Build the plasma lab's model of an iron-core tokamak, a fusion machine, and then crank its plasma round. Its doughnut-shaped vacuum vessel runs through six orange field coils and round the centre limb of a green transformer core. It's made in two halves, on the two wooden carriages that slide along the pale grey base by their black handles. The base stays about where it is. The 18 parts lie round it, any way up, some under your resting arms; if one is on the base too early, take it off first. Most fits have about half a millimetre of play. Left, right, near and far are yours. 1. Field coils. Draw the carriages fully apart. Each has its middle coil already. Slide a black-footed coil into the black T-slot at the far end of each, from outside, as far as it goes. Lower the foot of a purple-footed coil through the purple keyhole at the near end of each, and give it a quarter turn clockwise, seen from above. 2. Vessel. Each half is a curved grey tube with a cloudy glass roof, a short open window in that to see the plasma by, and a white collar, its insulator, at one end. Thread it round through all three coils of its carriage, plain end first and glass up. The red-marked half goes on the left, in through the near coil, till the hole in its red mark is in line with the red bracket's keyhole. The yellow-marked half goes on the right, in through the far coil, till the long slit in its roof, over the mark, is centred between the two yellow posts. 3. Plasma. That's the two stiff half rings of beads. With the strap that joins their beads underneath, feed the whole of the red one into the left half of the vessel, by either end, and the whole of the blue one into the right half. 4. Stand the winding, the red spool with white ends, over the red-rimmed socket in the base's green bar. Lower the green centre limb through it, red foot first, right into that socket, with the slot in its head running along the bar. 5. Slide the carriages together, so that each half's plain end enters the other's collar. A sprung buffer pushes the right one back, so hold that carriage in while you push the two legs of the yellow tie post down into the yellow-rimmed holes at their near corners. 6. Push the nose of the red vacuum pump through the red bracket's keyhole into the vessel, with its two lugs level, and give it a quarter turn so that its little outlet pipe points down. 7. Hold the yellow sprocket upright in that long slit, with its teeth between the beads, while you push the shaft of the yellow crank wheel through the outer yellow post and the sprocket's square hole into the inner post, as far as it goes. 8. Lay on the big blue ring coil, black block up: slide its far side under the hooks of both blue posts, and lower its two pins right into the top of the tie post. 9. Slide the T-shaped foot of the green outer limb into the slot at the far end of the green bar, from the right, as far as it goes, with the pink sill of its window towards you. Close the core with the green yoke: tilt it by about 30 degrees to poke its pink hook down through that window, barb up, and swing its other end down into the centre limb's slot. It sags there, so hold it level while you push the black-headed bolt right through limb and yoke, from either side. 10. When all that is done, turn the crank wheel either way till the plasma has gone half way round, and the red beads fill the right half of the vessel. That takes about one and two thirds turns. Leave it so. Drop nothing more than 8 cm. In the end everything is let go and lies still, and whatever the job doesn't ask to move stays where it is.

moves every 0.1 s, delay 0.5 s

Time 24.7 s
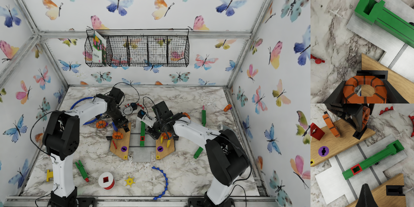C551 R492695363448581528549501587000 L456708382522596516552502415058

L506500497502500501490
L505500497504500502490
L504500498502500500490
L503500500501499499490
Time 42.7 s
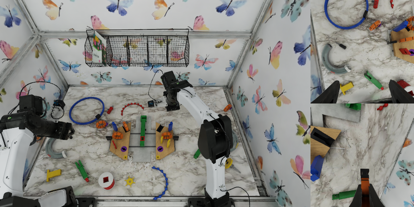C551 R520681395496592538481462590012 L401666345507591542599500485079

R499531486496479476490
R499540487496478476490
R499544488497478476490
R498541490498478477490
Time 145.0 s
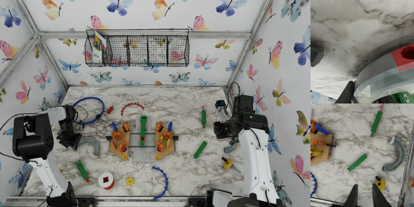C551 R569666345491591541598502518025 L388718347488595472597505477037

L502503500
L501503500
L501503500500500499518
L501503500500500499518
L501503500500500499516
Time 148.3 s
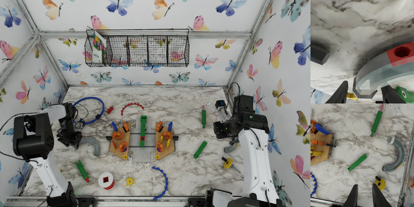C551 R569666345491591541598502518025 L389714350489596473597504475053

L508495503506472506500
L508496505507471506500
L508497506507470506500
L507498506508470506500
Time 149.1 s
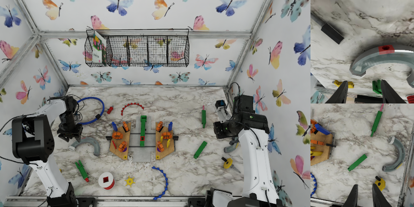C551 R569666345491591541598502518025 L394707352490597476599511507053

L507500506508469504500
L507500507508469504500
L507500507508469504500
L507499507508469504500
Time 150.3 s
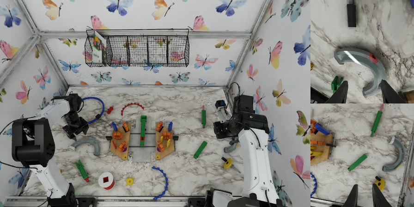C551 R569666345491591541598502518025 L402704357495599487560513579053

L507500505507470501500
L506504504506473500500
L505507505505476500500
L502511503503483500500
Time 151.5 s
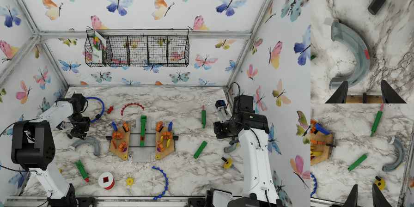C551 R569666345491591541598502518025 L409705361498600497501503600053

L498509499
L499509499
L499509498
L498508499
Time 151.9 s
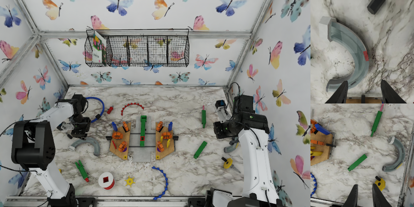C551 R569666345491591541598502518025 L409706361498600499500501600053

L498507499
L499505500
L499502499
hold
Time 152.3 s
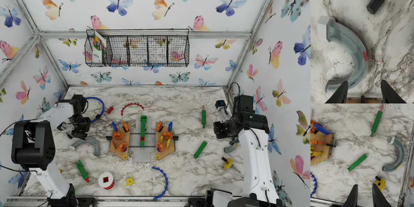C551 R569666345491591541598502518025 L409707361498600499499501600053

hold
hold
L498503499
L497507498
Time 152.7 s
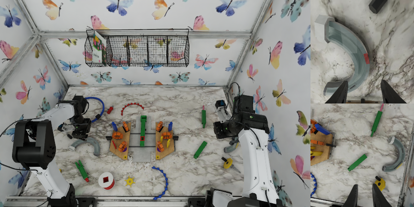C551 R569666345491591541598502518025 L409709361498600498498502600053

L496512498
L495515499
L495515500
L496513502500501501500
L496511503
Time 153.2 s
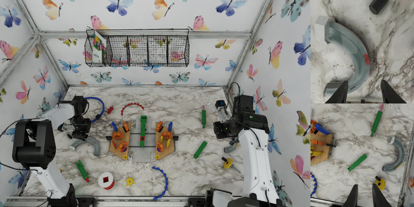C551 R569666345491591541598502518025 L409710361498600498498502600053

L496509503
L496509502
L497508501
L497508502
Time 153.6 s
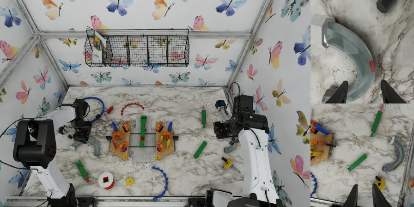C551 R569666345491591541598502518025 L408714359497600496498504600053

L497506502
L497503502
L497501501
L497501500
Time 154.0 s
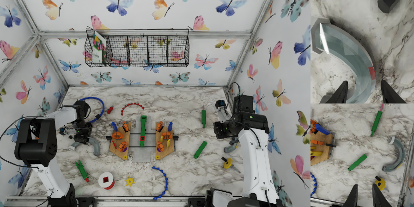C551 R569666345491591541598502518025 L408717360497600496498503600053

L497501500
L497500500
L497500500
L497500500
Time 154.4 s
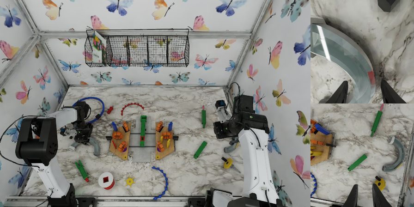C551 R569666345491591541598502518025 L408718360497600497498503600053

L498500500
hold
hold
hold
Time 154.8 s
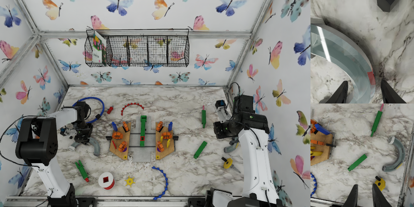C551 R569666345491591541598502518025 L408718360497600497499503600053

L500500500500500500460
L500500500500500500460
L500500500500500500466
L500500500500499500472
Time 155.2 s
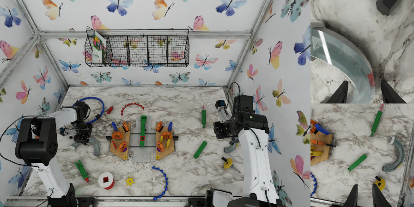C551 R569666345491591541598502518025 L407718360497600497499503600053

L500500500500499500472
L500500500500500500472
hold
hold
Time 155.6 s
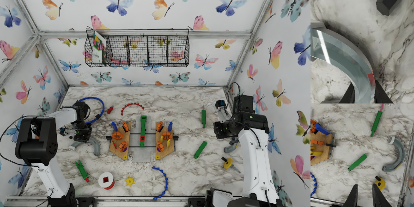C551 R569666345491591541598502518025 L407718360497600497499503600029

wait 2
R492503499497501500500 L500499500
R485505497495502501500 L500497500
R473510492491504502500 L500493500
R466513487489507502500 L500489500
R466514485488509501500 L500486500
R468516480487512499500 L502478503
R470517477487514497500 L504471507501502500490
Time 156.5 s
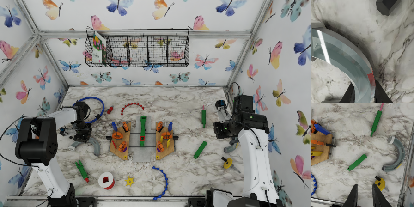C551 R568666345491591540598502518025 L407718360497600497499503600029

R469518474487515496500 L506466510502503500490
R480514480490514496500 L506471506502503500490
R482513479493514493500 L511466506501506499490
R480513477495514491500 L516459507501509499490
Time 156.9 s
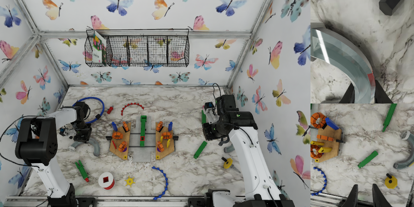C551 R556669342490595531599504517025 L407718359497600495499505600029

R475514474496513489500 L521452512502511499490
R475516483500511490500 L525451511502513499490
R477518494505510491500 L526452506500514499490
R478518501508508492500 L526456502498514499490
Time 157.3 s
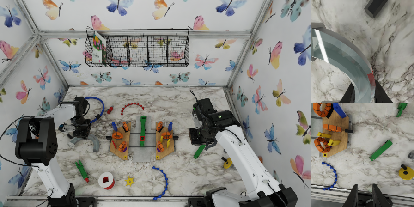C551 R546673336495597522600503508025 L407712362497600496500504600029

R473518511512504495500 L526463500498515499490
R469518517514501497500 L527472498497515500490
R466520522516499498500 L527477497497516500490
R475513519513500499500 L521483497498512500490
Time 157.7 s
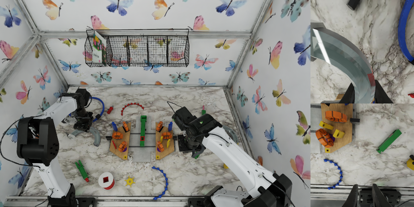C551 R535677329505598519600494506025 L413699369496600500510500599029

R473513517514499500500 L521486499500513500490
R469513515515497501500 L522488501501514500490
R462518513515495501500 L527488504502517500490
R471514511512497501500 L522489505502514500490
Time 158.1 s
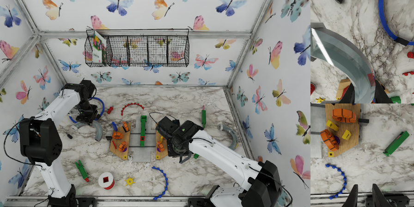C551 R527683330509596525599489506025 L419690371496600501522499597029

R470513510513498502500 L522489505503514500490
R467513507515497503500 L523489504503515501490
R461518504516495504500 L527488505503517501490
R470514504513497503500 L524489504503514500490
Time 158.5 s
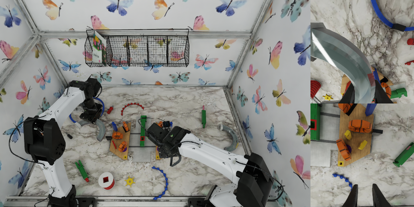C551 R516690333507593537599488512025 L426688371496600501536500593029

R470512503513498505500 L524489504503514500490
R467511501515498506500 L524489503503515500490
R462517495516496506500 L529487504504517501490
R471513497513497505500 L524489503504514500490
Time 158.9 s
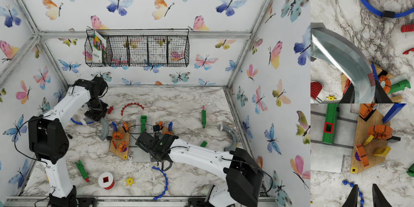C551 R506696333503589546598488517025 L433687373496600504548499588029

R471511495513498507500 L525489502504514500490
R469510493514498509500 L525489502504515500490
R465515487515496509500 L529487504505517501490
R473512489512497507500 L524488503505514500490
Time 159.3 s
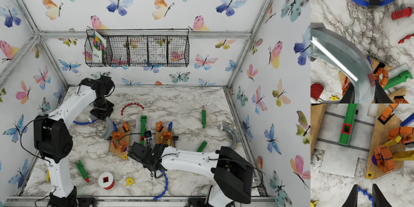C551 R496702332497584554597489522025 L439686374496600506559497580029

R475510488513498509500 L527488500505515500490
R474508486514498511500 L529488500505516500490
R474511481514497511500 L532487501506517500490
R478510482512497510500 L540487500506520500490
